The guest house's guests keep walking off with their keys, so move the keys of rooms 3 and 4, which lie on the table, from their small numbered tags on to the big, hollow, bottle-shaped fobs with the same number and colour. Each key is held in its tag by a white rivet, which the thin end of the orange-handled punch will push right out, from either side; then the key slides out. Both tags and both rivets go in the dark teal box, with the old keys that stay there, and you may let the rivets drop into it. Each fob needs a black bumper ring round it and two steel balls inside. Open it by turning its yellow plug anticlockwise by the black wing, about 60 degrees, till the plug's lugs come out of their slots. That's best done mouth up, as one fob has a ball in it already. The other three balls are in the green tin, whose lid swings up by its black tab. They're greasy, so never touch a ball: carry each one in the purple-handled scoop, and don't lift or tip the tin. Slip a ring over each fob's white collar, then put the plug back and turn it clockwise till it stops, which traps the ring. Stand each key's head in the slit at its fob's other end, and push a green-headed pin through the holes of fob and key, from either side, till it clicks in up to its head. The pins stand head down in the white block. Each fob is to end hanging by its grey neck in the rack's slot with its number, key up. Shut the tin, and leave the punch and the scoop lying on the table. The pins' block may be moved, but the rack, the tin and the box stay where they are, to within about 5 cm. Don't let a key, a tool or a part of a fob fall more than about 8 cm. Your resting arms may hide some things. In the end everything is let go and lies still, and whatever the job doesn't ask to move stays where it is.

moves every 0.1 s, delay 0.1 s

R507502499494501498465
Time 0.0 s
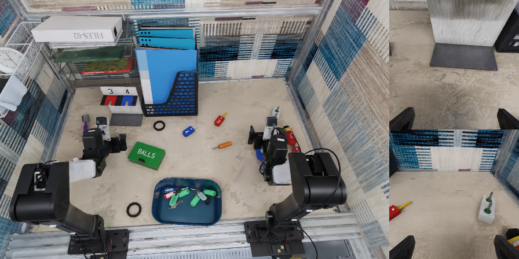C556 R572698386502524597600496499093 L415708382499554584600496504093

R515504499488501495465
R526506498478501492481
R534506499472500490500
R537516495463498492500
R537528488456496494500
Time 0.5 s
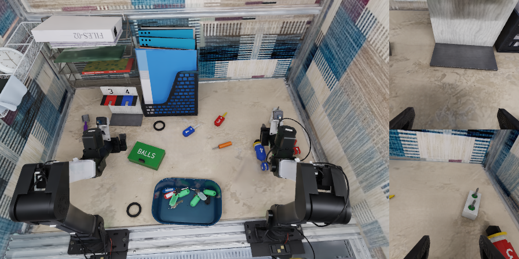C556 R582696388509539592599488495059 L415708382499554584600496504093

R536535482452494499500
R535539478451492503500
R532540475452490508500
R530536472454490512500
R521528473462490514500
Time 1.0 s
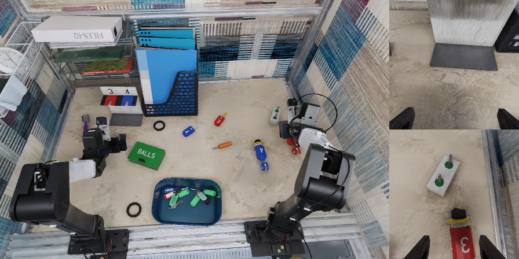C556 R602703389510578562599484504059 L415708382499554584600496504093

R513521474469491515500
R499514477479492512500
R491508482487494509500
R488504486493495506500
R491501493497497505500
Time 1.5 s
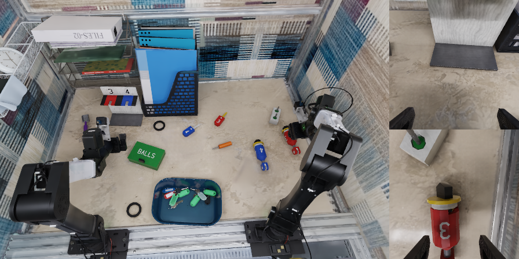C556 R609709384499593536599496513059 L415708382499554584600496504093

R494499497498497504500
R495498498499498503500
R497498499
hold
hold
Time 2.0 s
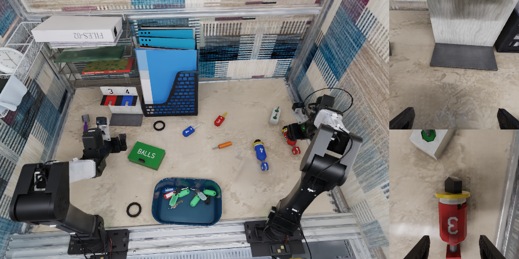C556 R607709382495594533599499516059 L415708382499554584600496504093

hold
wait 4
R500508502
R499514503
R499521504
R498525504
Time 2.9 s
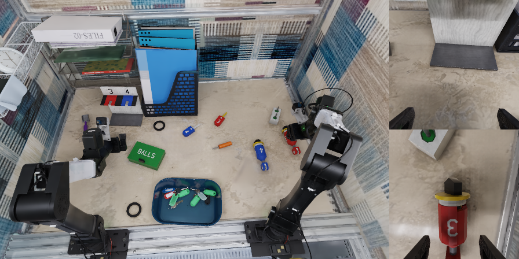C556 R608710383495594533599500516059 L415708382499554584600496504093

R497526503
R498525504
R498517503
R497511502
R497506501
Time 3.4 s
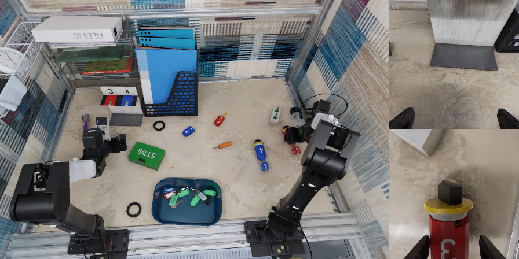C556 R608718384494594533599500516059 L415708382499554584600496504093

R496505500
R496505499
R495506498
R496505498
R498503499
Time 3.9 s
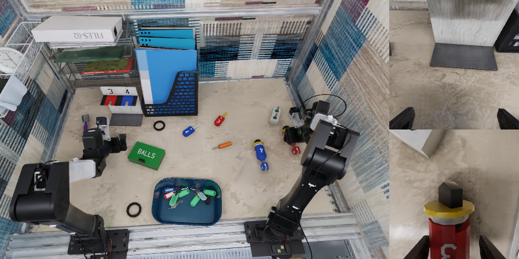C556 R607719384495594534599500516059 L415708382499554584600496504093

hold
hold
hold
hold
hold
R500500499500500500460 L500500500500500500460
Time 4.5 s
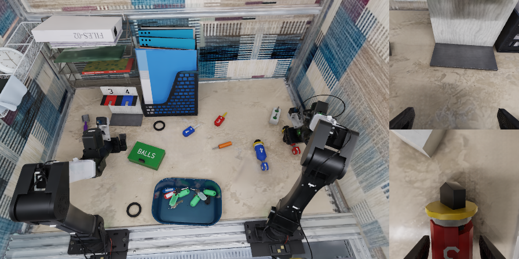C556 R607719384495594534599500516059 L415708382499554584600496504093

R500500499500500500460 L500500500500500500460
R499500499500499500460 L500500500500500500460
R500500499500500500461 L500500500500500500477
R500500499500500500461 L500500500500500500487
hold
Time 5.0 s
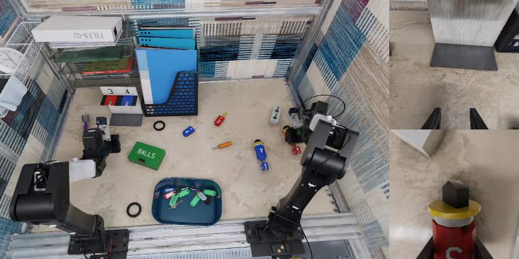C556 R607719384495594534599500516040 L415708382499554584600496504033

hold
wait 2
R499487499 L508491493497505502500
R499474499 L517483485493509504500
R481461497506496502490 L532466474489517508500
R464448498514493502490 L545454468485525510500
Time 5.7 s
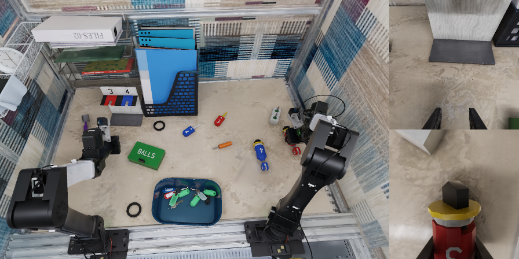C556 R607718383494594532599501516040 L417706379501558582600498501032

R442445499523488504490 L553453460480530513500
R427451500528484507490 L554461451475532515500
R422457503530482511490 L557471447471535517500
R422458507531481512490 L558475447469536518500
R423454510532480514490 L560474455470537519500
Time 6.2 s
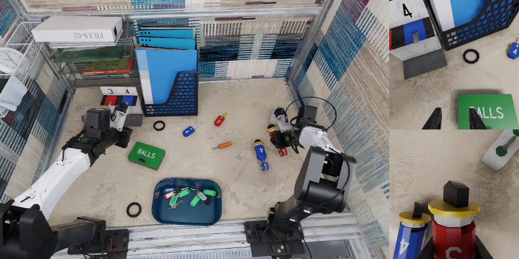C556 R583706376482585549595502532040 L440681371521570568592509463032

R422451510533478515490 L560476461470538520500
R420451509532477517490 L558480465471537521500
R419451508531475518490 L554480467473537520500
R417453506530474519490 L538500471478528516500
R417455505530473520490 L522518475482519513500
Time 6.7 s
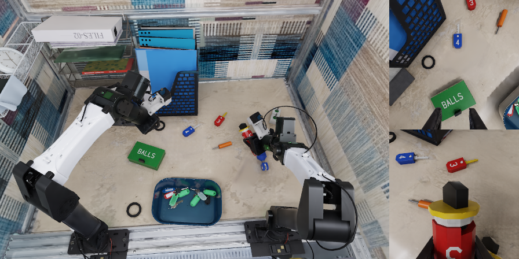C556 R552698373452563561581505559040 L470665367529589535563510423032

R416458503530472521490 L503525476486510510500
R415459503530471521490 L499515484491506506500
R415463502529469522490 L499504490496504502500
R415463501529468523490 L500501493497503501500
R416461499529467524490 L501501494497502501500
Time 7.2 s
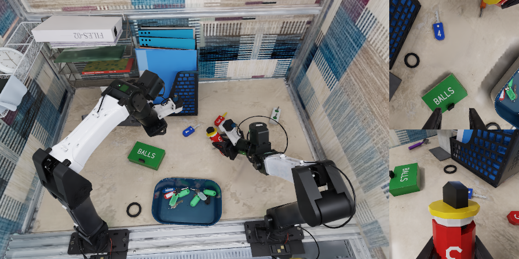C556 R519697369420537547552506585040 L473670363524595521553506415032

R416458497529467524490 L501501494497502500500
R418452498530467525490 L502500495
R421451497530467525490 L502500497
R437456494526471521490 L502500499
R451463492521476518490
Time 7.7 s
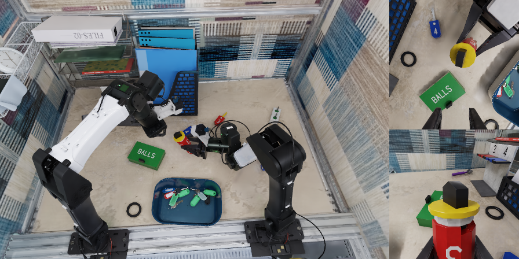C556 R487696366401510514514497599040 L472670361524595519552504415032

R473469493515484513490
R487476496511491509490
R496481498508495506490
R497483500506497505490
R497485502505498504490
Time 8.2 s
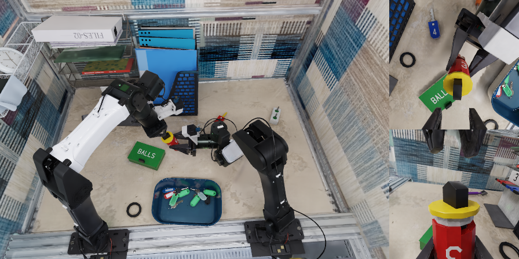C556 R478691364400498498499487599040 L473670361524595518551503414032

R497486503505499504490
R498489502504499503490
R499494501503500502490
R500498501
hold
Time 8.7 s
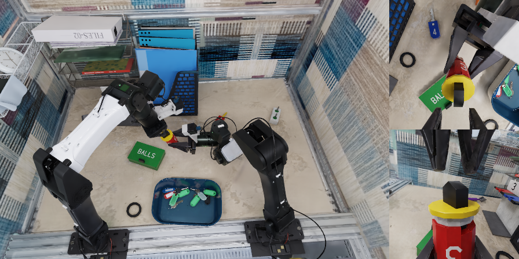C556 R477687364400495497498482598040 L473670361524595518551503414032

hold
hold
L505506501502501501500
L510511502503502502500
L511516503503501502500
L508520504502500503500
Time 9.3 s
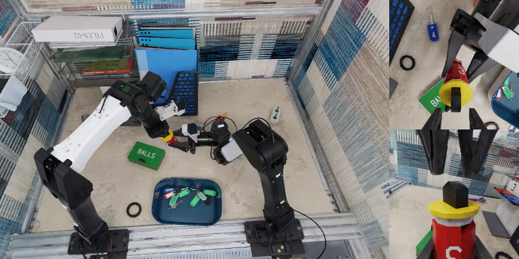C556 R477687364400494497498482598040 L475671361525595519549504413032

L502516505501499502500
L499510505
L498505503
L497504502
L496505502
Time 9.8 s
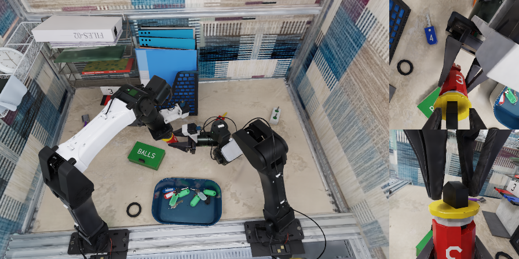C556 R477687364400494497498482598040 L477674362525595520548506412032

L496505501
L496504501
L497502501
L498500501
hold
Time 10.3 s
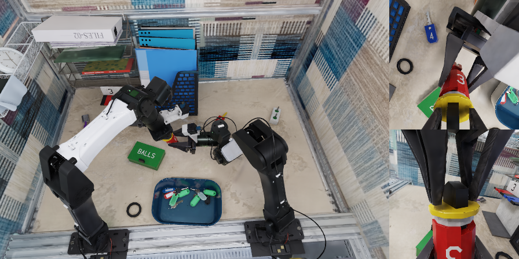C556 R477687364400494497498482598040 L477676362523595520548506413032

hold
hold
hold
L500499500500500500468
L500499499500500500468
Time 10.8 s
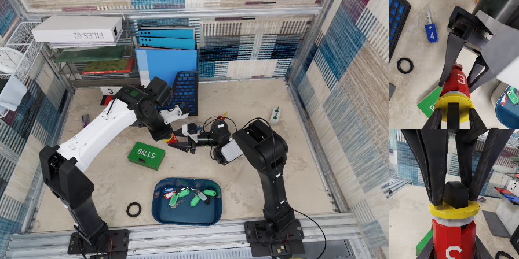C556 R477687364400495497498482598040 L477676362523595520549506413022

L500499499500500500488
L500499499500500500489
L499499500500500500489
L499499500500500500489
L499498500499493499490
L499498499497487497490
L499498500493472494490
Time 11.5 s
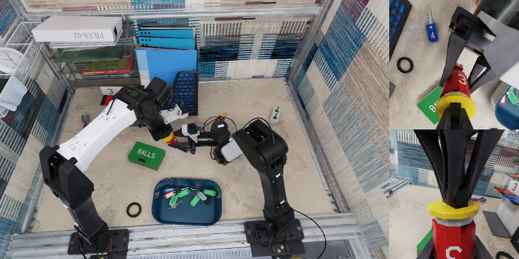C556 R477687364400495496497482598040 L477676362523595520552506415011

L498498500489459491490
L498498500486447489490
L498499500484440487490
L499499499484441487490
L499498499485445487490
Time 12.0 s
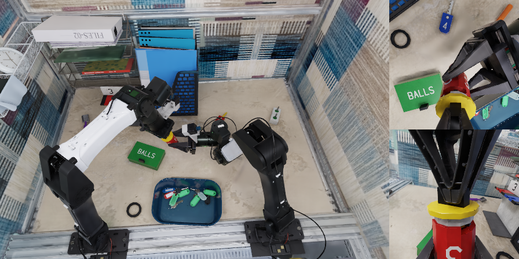C556 R477687364400495496497482598040 L476676362522595520584492446011

L500499499488457490490
L500499498491467492490
L500498498494481495490
L500497498497490497490
L500495497498496498490
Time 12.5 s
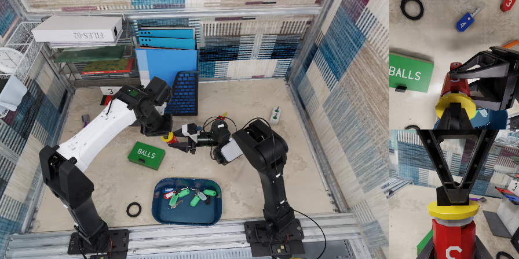C556 R477687364400495496497482598040 L476676362522596520598479497011

L499492497
L497487496
L495481496
L495477495
L494476494
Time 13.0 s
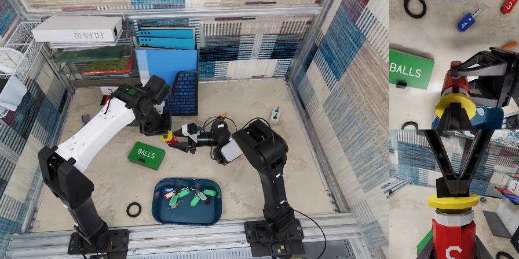C556 R477687364400495496497482598040 L475674361522596520597478500011

L495481494
L494486495
L495491496
L497494498
L498495499
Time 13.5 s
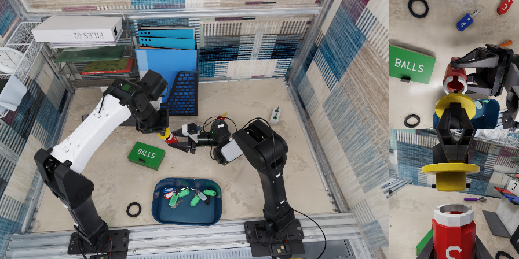C556 R477687364400495497498482598040 L474669360522596519597477500011

L499495500
L500494501
L500494501
L500496501
hold
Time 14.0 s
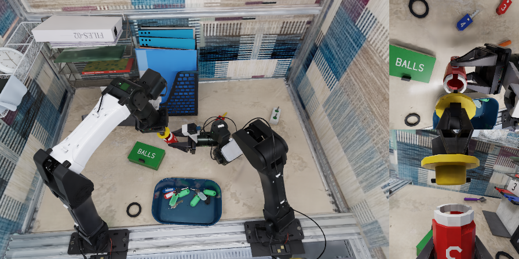C556 R477687364400495497498482598040 L474667360523595519597477500011

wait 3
L490497490500500502490
L481494480500501503490
L465498462499501507490
L452501448498502509490
L451525449496502511490
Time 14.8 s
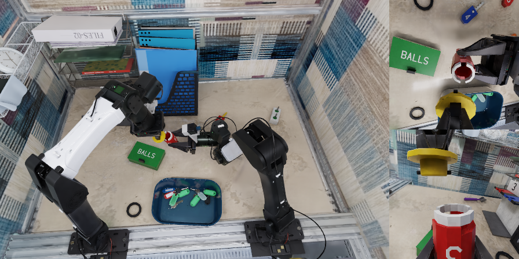C556 R477687364400495497498482598040 L469667353521596517598479499011

L456549457495502512490
L465571469493501512490
L474579480495501511490
L479577487497502509490
L481574489499502507490
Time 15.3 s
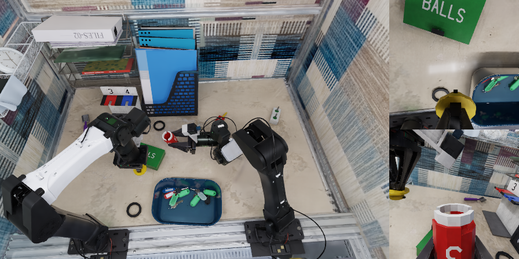C556 R477687364400495497498482598040 L453690333506600502600494499011

L484565494501502505490
L488557497502501504490
L494542504504501502490
L498534507505501501490
L499525507504500501490
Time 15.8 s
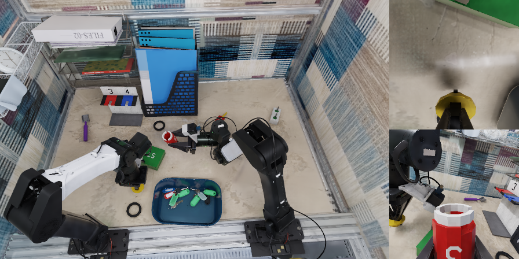C556 R477687364400495497498482598040 L447712327500600496600500497011

L498519505503500501490
L497512503
L496509501
L495507499500500503490
L494507498500500503490
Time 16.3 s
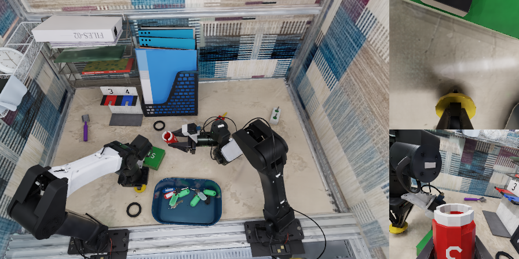C556 R477687364400495497498482598040 L448718329502600500600498497011

L494507498500500503490
L494507498500500503490
L494507498500500503490
L494507497500500503490
L495507497500500503521
L494507498500500503521
L495506497499500503517
L495504497499500503500
L495504497499500503500
L495504497499500503500
L495491497499500503500
L495479497499500503500
L499468514501504499500
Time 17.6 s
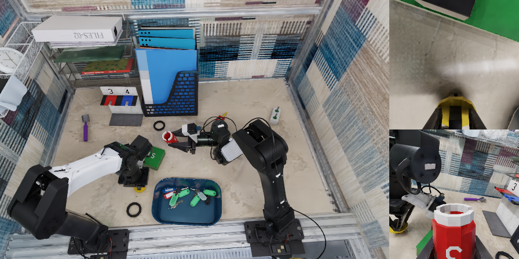C556 R477687364400495497498482598040 L447718330500600501600500497031

L505458532505508492500
L510459555510513486500
L513467563512519484500
L517477567514523484500
L521481572518526484500
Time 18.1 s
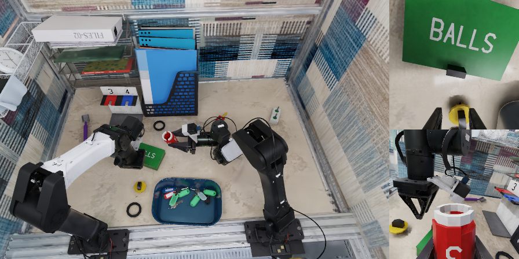C556 R477687364400495497498482598040 L446707347508599510599493489031

L524484578523527484500
L525487583527528485500
L526494585530527486500
L526498586532527487500
L525499585533525489500
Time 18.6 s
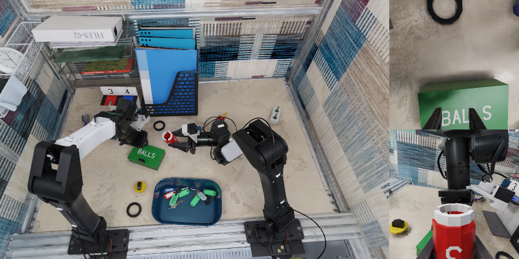C556 R477687364400495497498482598040 L449709374525593526591487460031

L524497585535524490500
L523491574532521492500
L522486563529518493500
L519480544522513494500
L515477529516509494500
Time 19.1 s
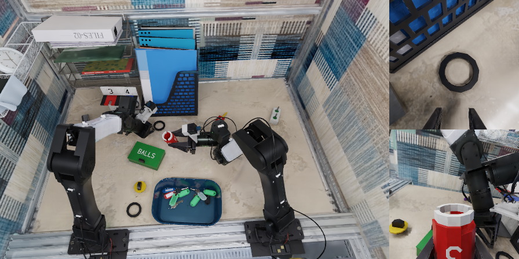C556 R477687364400495497498482598040 L452718397537582543579497439031

L512477519511506494500
L511479515508504495500
L510481513507504495500
L510482512506503495500
L508485509505503495500
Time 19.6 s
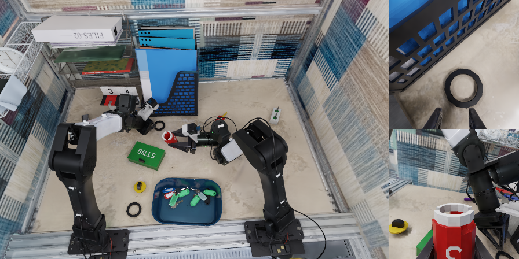C556 R477687364400495497498482598040 L453716401539579548576501436031

L505491505503502497500
L503496502
hold
hold
hold
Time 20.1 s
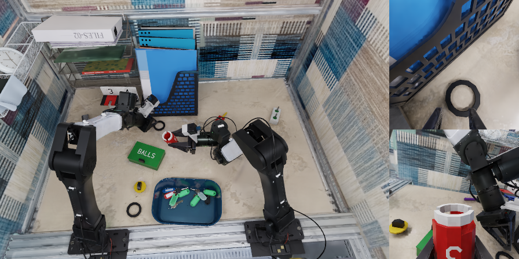C556 R477687364400495497498482598040 L456712404544575550575501433031

hold
hold
L502500498499493501536
L504500496498486501536
L506500494498475501519
L508500490498468500500
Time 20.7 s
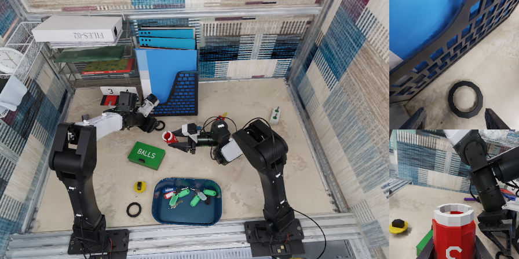C556 R477687364400495497498482598040 L456713404540575552579501438066

L507495491500467499500
L501489497504468498500
L494486502505475498500
L492488502504483499500
L492489501503489500500
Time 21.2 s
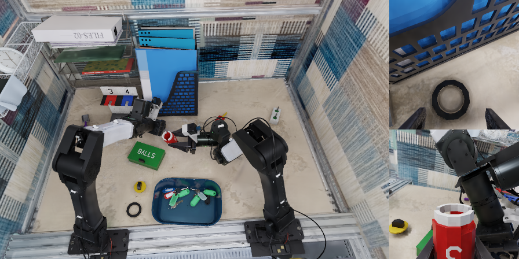C556 R477687364400495497498482598040 L460714401524576560593500463067

L495490499503493500500
L497490498503495500500
L498491497503496500500
L499492497502498500500
L500495498
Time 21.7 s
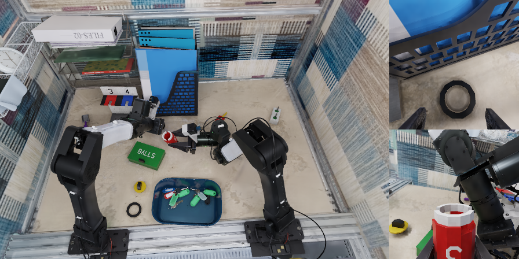C556 R477687364400495497498482598040 L458712402520575563595500470067

hold
L500502499
L500503498
L501502499
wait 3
L502507503
L503514505
L504521508
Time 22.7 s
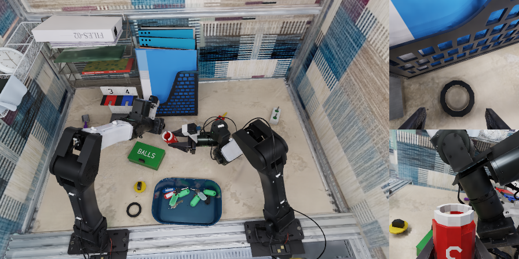C556 R477687364400495497498482598040 L458711402519574564596501471067

L505528510
L505532510
L505530511
L505518510
L504509510
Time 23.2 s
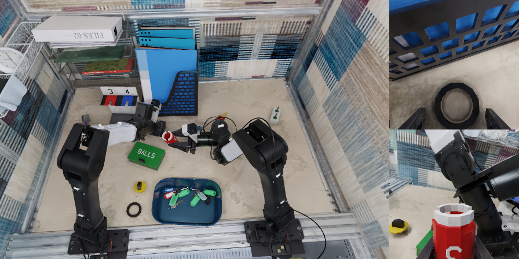C556 R477687364400495497498482598040 L459720403519576563596501471067

L504503509
L503503508
L503505506
L502506505
L502506504
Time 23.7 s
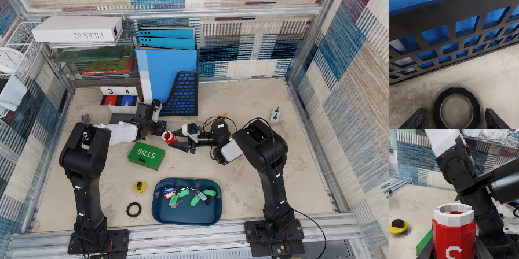C556 R477687364400495497498482598040 L460720405519574564596500471067

L501504502
L501502501
hold
hold
hold
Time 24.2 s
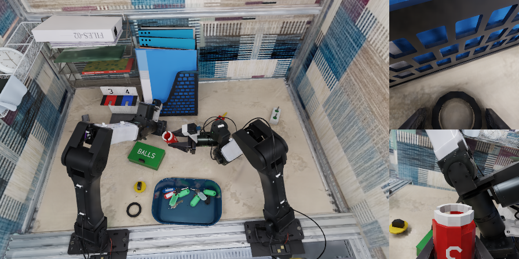C556 R477687364400495497498482598040 L460721406519575564596501471067

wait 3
L500500500500500500460
L500500500500500500460
L500500500500500500460
L500500500500500500460
L500500500500500500460
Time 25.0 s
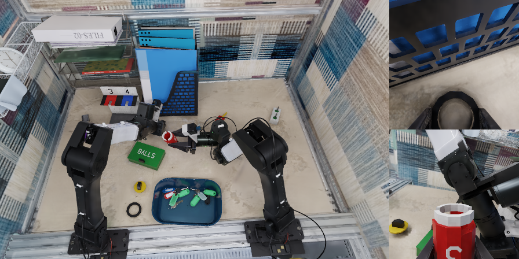C556 R477687364400495497498482598040 L460722406519575564596500471053

L500487500
L500474499
L504451496501500499490
L508431492503500498490
L511411487505499497490
L511404482507498496490
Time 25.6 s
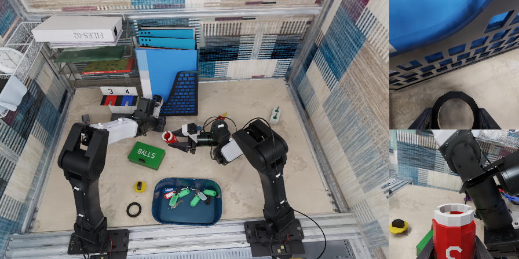C556 R477687364400495497498482598040 L462711406520574564595500469053

L507410474506497496490
L502419467503496496490
L497425462502496496490
L495426458502495496490
L495433448504495494490
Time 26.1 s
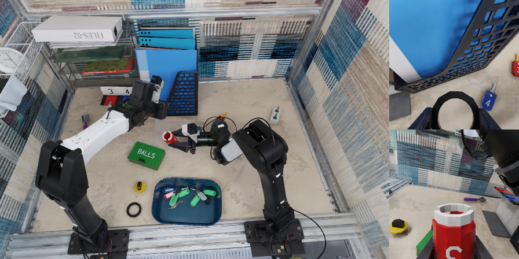C556 R477687364400495497498482598040 L469677398525565571595497469053

L496438439506495492490
L500469430507495489490
L502500426507494487490
L501530434506494486490
L500535447507493484490
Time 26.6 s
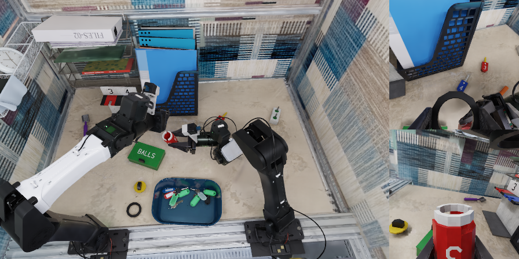C556 R477687364400495497498482598040 L474662371533555576594489468053

L498525473508492485490
L500513491509493486490
L499497504509493489490
L498491505507495492490
L497489504505496494490
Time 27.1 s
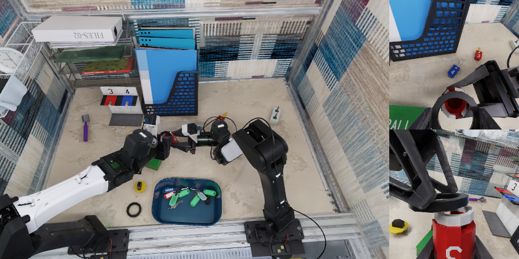C556 R477687364400495497498482598040 L475676360536549580593480470053

L496492502504497496490
L495496501502497497490
L494498500502497498490
L495499499
L496498499
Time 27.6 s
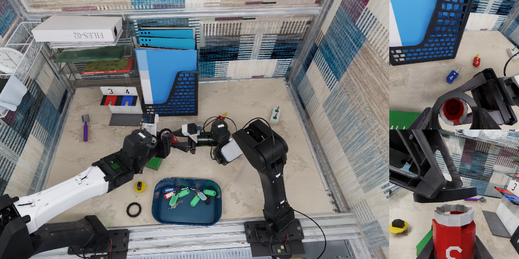C556 R477687364400495497498482598040 L475674361536545582593478472053

L498497499
hold
hold
hold
hold
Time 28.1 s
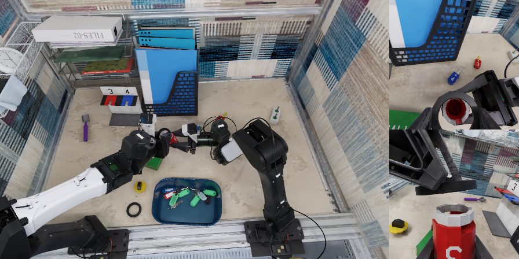C556 R477687364400495497498482598040 L475673361535543583593477473053

hold
L500505503
L500508505
L500509505
L502508505
L502507504
L501505504
L501505503
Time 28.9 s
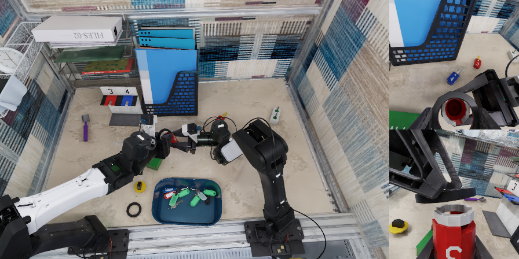C556 R477687364400495497498482598040 L475674361535543583593477472053

L500505503
L500506503
L500505502
L501503501
hold
